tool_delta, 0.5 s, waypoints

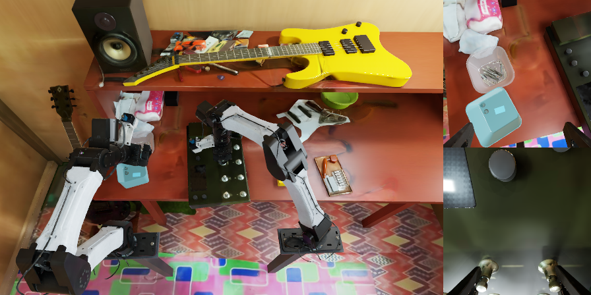R -1 892 503, 0 100 -3, -7 3 100, 77. L -282 756 442, 14 80 58, 97 0 -23, 94. Camera 958, 0 86 51, 100 0 0

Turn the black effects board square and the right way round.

R493499507498499566459 L500500500500500500501
